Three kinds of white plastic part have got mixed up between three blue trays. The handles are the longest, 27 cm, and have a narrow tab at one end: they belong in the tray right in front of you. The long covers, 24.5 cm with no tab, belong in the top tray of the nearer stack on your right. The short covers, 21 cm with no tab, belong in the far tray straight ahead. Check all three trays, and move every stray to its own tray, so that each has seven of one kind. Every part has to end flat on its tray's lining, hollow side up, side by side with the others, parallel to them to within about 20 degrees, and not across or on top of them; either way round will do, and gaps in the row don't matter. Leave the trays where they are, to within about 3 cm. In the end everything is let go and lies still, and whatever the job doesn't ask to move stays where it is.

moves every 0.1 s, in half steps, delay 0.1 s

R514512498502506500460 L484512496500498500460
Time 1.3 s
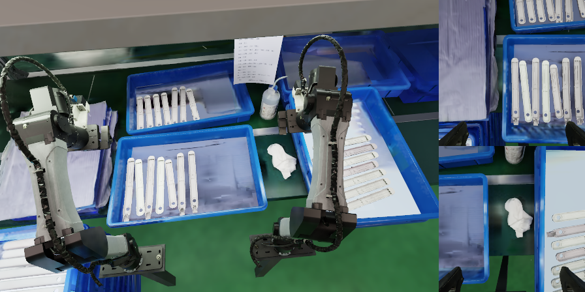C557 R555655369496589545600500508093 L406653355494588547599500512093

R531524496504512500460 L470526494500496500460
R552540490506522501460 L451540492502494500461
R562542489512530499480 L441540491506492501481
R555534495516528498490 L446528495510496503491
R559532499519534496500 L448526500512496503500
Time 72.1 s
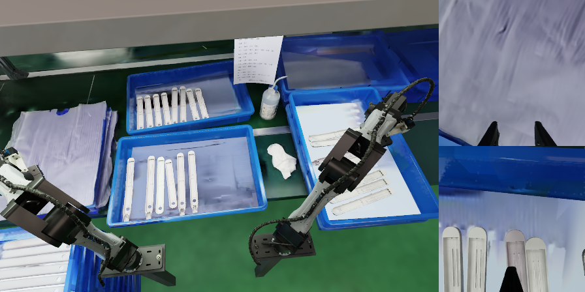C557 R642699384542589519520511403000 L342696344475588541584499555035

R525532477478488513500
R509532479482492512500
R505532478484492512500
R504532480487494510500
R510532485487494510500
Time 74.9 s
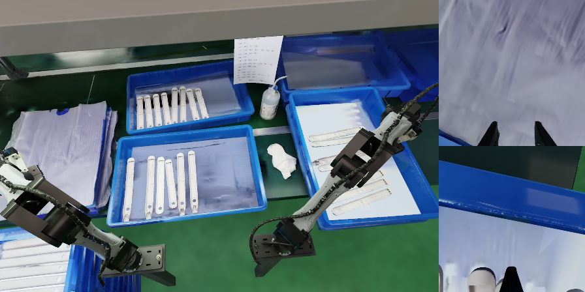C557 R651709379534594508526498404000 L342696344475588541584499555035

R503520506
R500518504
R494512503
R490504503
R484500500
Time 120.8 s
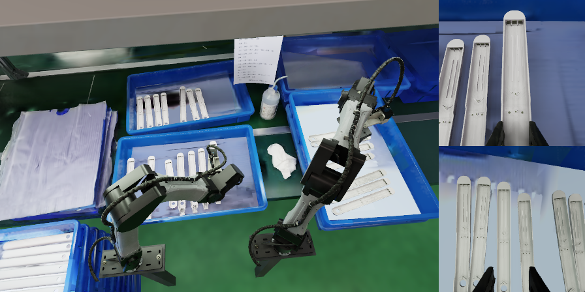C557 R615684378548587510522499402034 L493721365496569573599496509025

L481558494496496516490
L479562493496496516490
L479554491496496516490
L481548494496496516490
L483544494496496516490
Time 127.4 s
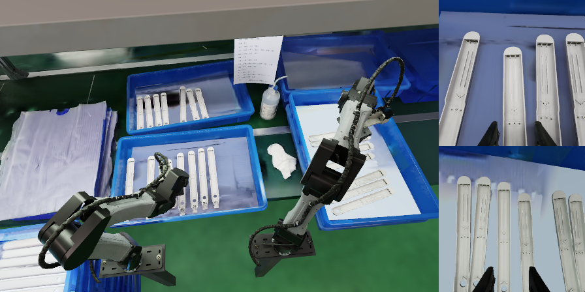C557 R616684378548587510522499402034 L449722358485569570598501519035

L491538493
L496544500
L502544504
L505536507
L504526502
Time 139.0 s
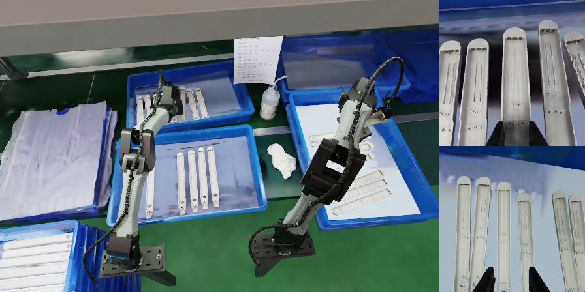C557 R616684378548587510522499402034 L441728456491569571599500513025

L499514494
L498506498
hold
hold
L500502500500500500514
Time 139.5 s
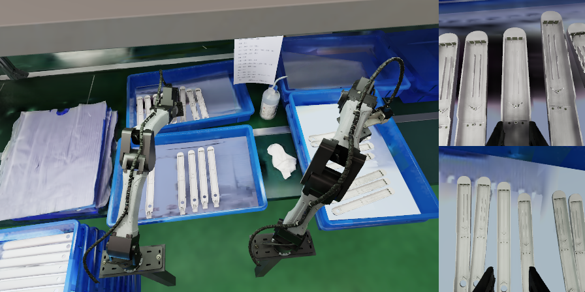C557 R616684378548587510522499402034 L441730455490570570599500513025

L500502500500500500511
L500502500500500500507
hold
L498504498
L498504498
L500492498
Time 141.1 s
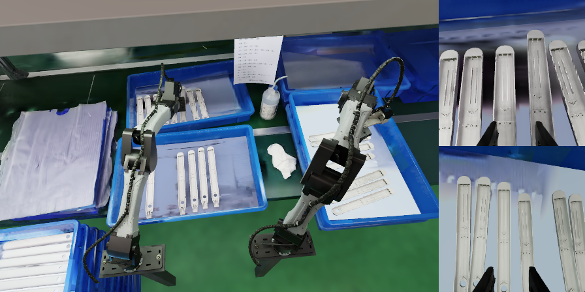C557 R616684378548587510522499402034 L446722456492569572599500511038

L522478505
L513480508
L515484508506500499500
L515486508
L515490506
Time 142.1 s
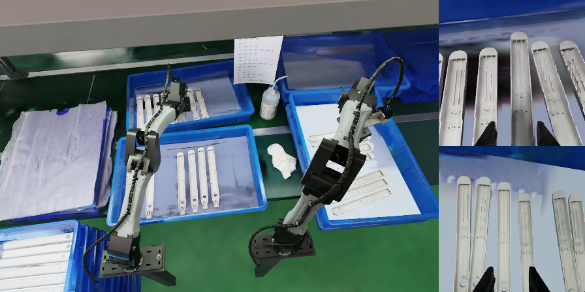C557 R616684378548587510522499402034 L450722457493568573600501509040

L508490503
L508490503
L506490503
L503490504
L502492504
L500492504
L500492504
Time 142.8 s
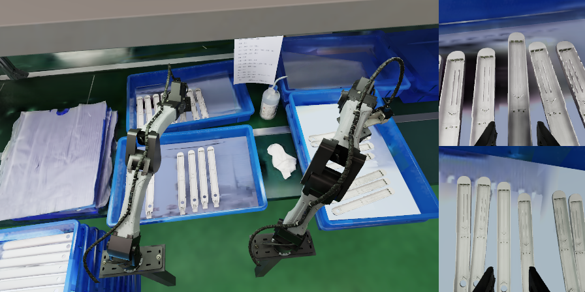C557 R616684378548587510522499402034 L451722457493567573600501509040

L500494502
L500496502
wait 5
L502514500
L504528498
L504528498
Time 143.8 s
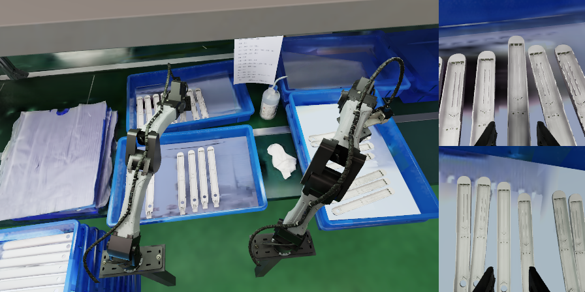C557 R616684378548587510522499402034 L451721457493567574600500509040

L504532498
L505536495
L503540494
L501542492
L501540492
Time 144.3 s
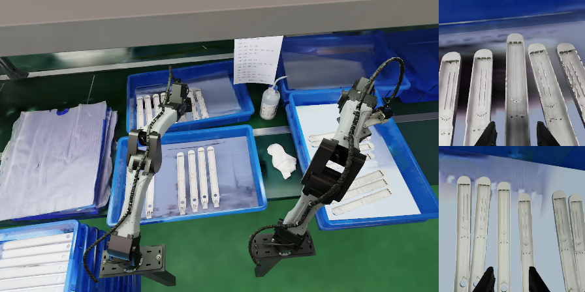C557 R616684378548587510522499402034 L452725458493566575600500510040

L501538492
L501536492
L503534492
L503530490
L501526492
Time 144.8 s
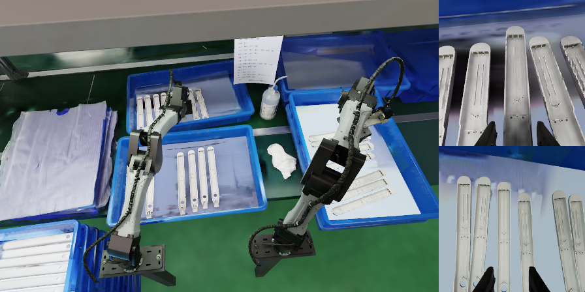C557 R616684378548587510522499402034 L452728458493566575600500510040

L501522490
L501520490
L501520490
L501518490
L501514492
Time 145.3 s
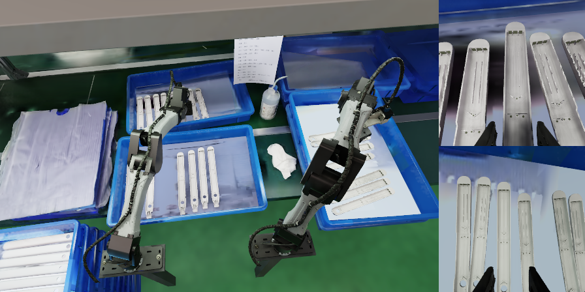C557 R616684378548587510522499402034 L452730458493566575600500510040

L500508496
L498506496
L496504498
L496504498
L496504498
L496504498
L496504498
L496504498
L498502498
L498504498
L500502498
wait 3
L498502498500502502475
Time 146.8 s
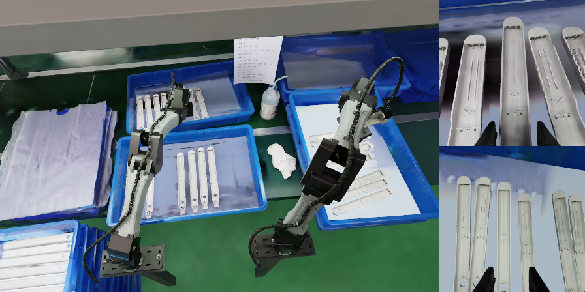C557 R616684378548587510522499402034 L453731457493566575600500509040

L500502498500502502475
L500500500500502500486
L502498500500502500490
L500498500500502500490
L502498500500502500490
L502480504
L501462508
L503434508
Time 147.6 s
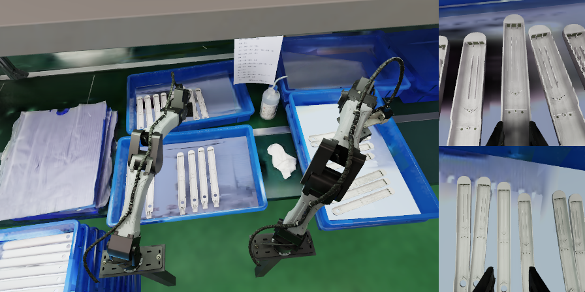C557 R616684378548587510522499402034 L452731457493567574600500509025

L505410509
L505382511
L503360508506502499490
L503380508508502499490
L505416507508502499490
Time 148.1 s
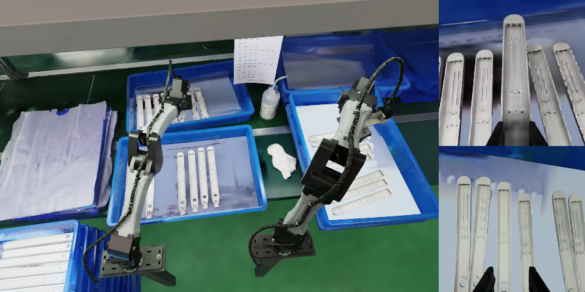C557 R616684378548587510522499402034 L453717458493569572600501509025

L502464500
L502470500
L503462508508502499490
L505458513512502497490
L502458514512500497490
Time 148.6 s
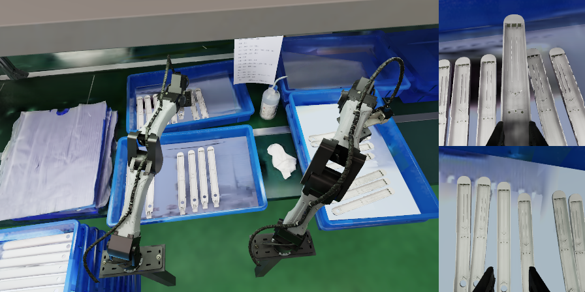C557 R616684378548587510522499402034 L452715456492570571600502509025

L505458513512500497490
L505460513510500497490
L503468510508500497490
L501474506506500499490
L500496500
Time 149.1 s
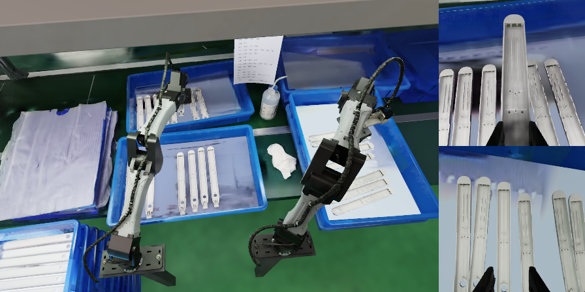C557 R616684378548587510522499402034 L453710459493567574600501509025

hold
L498502498
L498502498
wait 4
L500502496
hold
hold
L500492500
L502490502
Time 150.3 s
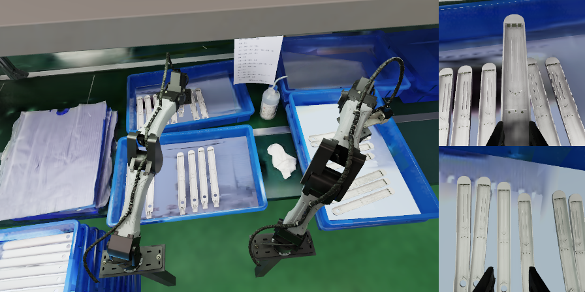C557 R616684378548587510522499402034 L453711458493568573600501509025

L500490502
L500492502
L500492502
L499472492
L496452483
L491428459
L487416438
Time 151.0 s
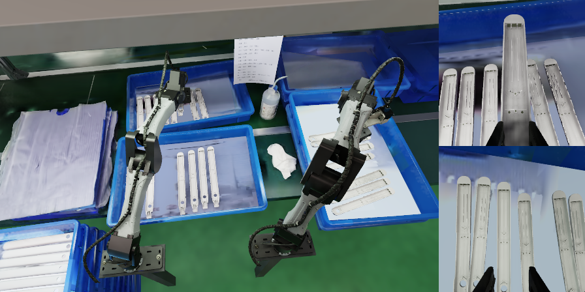C557 R616684378548587510522499402034 L452707456493568573600501509025

L485428426
L488438432
L492464451
L492488447
L491502439
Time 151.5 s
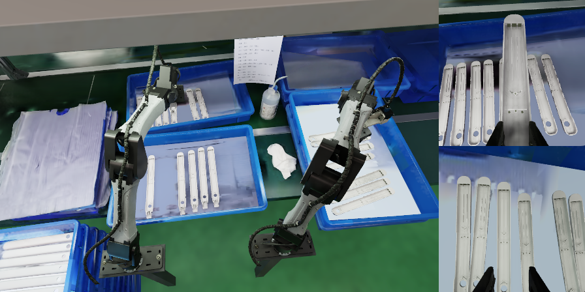C557 R616684378548587510522499402034 L449690441493567574600501509025

L491506439498498500490
L498498437
L502494436
L501506426
L501514426502496498490
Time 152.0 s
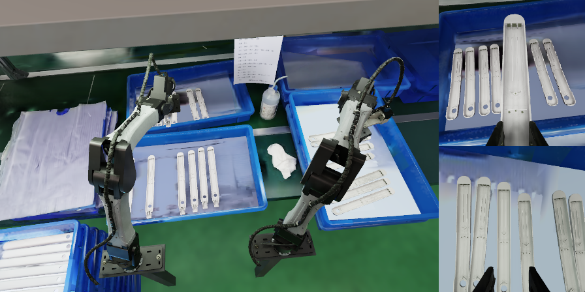C557 R616684378548587510522499402034 L447689425493568573600501508025

L499520427502494498490
L499526425502492498490
L498524447502492500490
L498526447502492500490
L497530443504492500490
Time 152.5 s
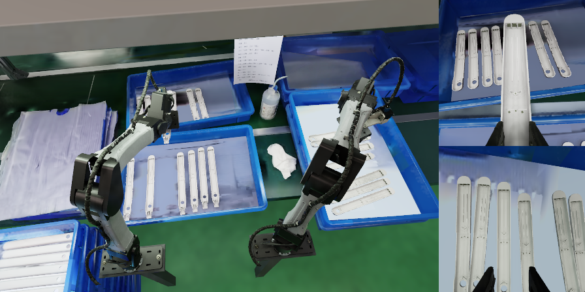C557 R616684378548587510522499402034 L447690409494568573600501507025

L497542425502492500490
L497532445502492500490
L498530449504492498490
L498534447504492498490
L497546427502492500490
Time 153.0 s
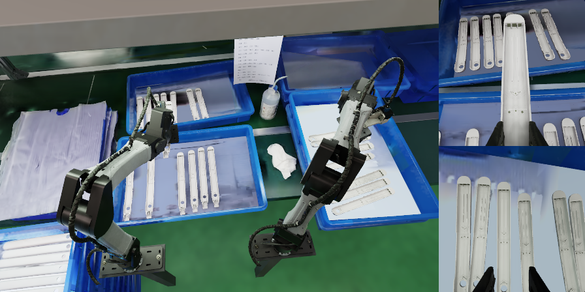C557 R616684378548587510522499402034 L447694395494568574600501508025

L499538445500492500490
L496536447502492500490
L495538445504490500490
L495550427502492502490
L495542443500492502490
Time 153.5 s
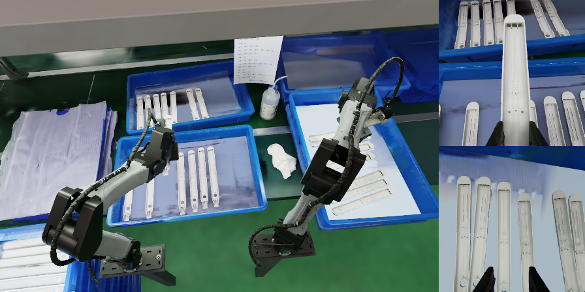C557 R616684378548587510522499402034 L448700381494567574600500507025

L492542449502490500490
L490548446502488500490
L492560435500490502490
L492566437500490502490
L489570444502490502490
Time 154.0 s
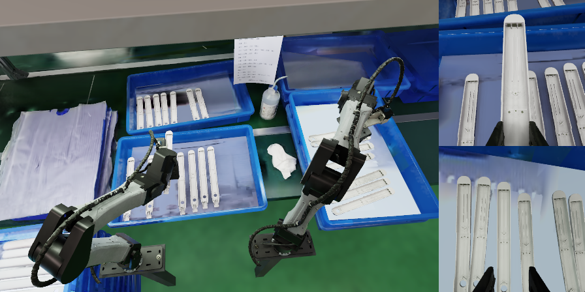C557 R616684378548587510522499402034 L449707367495567574600500507025

L489576458502488502490
L487574472502488500490
L489554489504488500490
L490550497504490500490
L492546501502492502490
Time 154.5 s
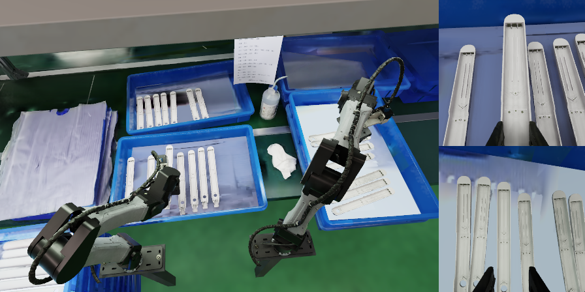C557 R616684378548587510522499402034 L448719359494567574600500508025

L492548501502492502490
L490546499500492504490
L490538497500492504490
L490534497500494504490
L489534495500494504490
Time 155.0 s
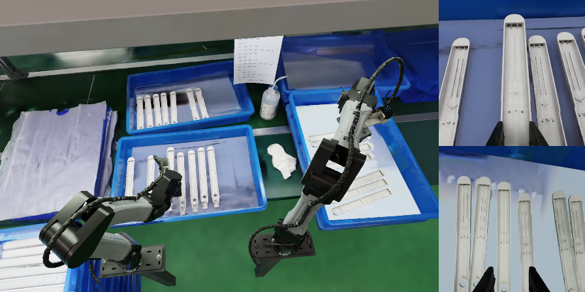C557 R616684378548587510522499402034 L449724360494565575600499509025

L487540492497494506490
L485540492495494505490
L485536492495494505490
L485532492497494506490
L485530490495494505490
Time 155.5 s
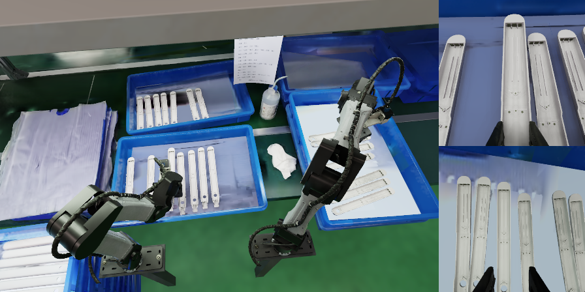C557 R616684378548587510522499402034 L449726360494565576600498509025

L483530490495494505490
L483528488495494507490
L483528488493494507490
L481530488493494507490
L481528488493494507490
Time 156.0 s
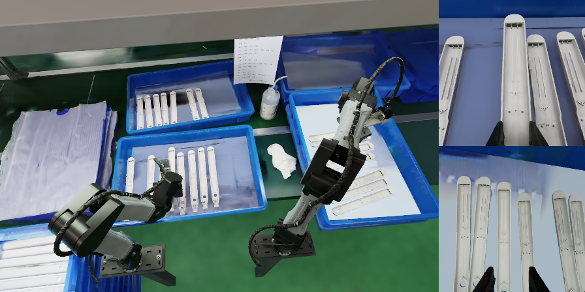C557 R616684378548587510522499402034 L449726361495564577600498509025

L483524488493494507490
L489512493498496504490
L494504497
L496504498
hold
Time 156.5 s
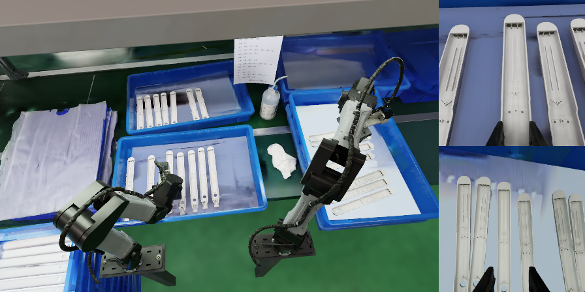C557 R616684378548587510522499402034 L447730359491566575599501511025

hold
hold
hold
L500500500500500500514
L500500500500500500510
L500500500500500500507
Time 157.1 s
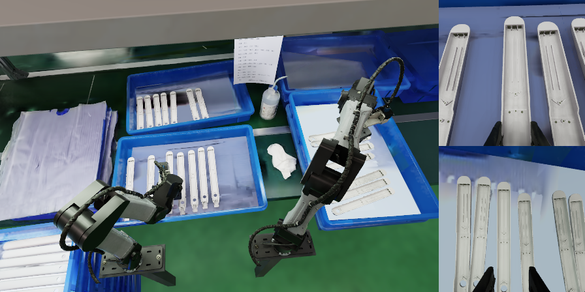C557 R616684378548587510522499402034 L447730359491566575599501511032

hold
hold
hold
L500486500
L500468500
L500454500
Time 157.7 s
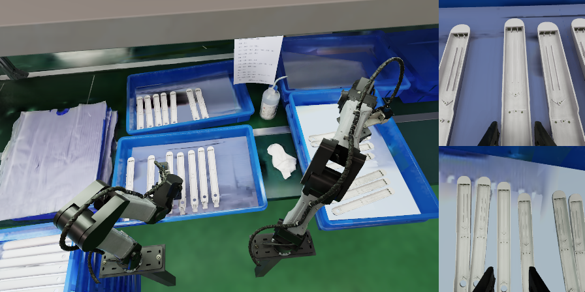C557 R616684378548587510522499402034 L447729359491566575599501511035

L504442502
L499416488
L492396467
L484392450494500503500
L475408439491498507500
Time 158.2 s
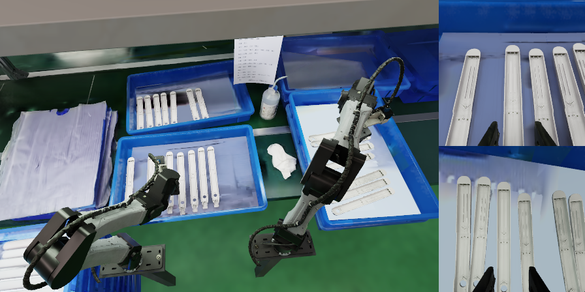C557 R616684378548587510522499402034 L448712358493562578599497511035

L471454440482498512500
L472482448482498514500
L480498467485498510500
L488496480491500507500
L495490491
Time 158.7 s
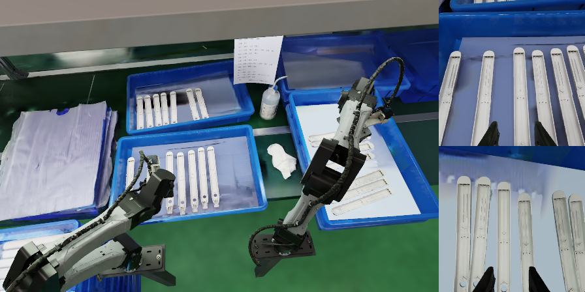C557 R616684378548587510522499402034 L445704351491565575599501512035

L500482498
L502480500
L502478502
L504482502
L502490500
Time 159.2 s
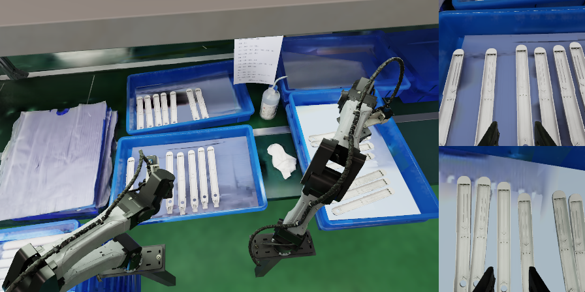C557 R616684378548587510522499402034 L444703350490566575599501512035

hold
hold
hold
hold
hold
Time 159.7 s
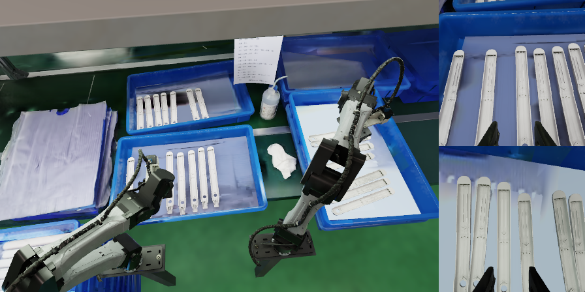C557 R616684378548587510522499402034 L444702350490566575599502511035

hold
hold
hold
hold
hold
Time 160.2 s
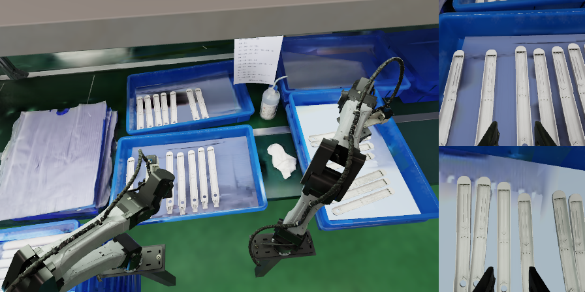C557 R616684378548587510522499402034 L444702350490566575599502511035

hold
hold
hold
hold
hold
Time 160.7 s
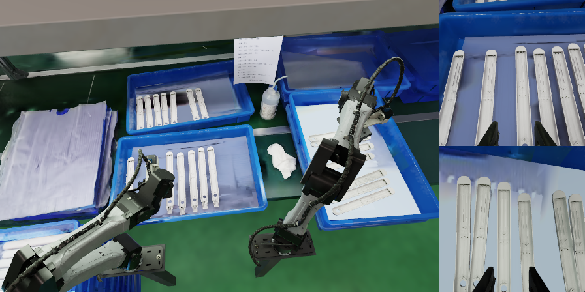C557 R616684378548587510522499402034 L444702350490566575599502511035

done
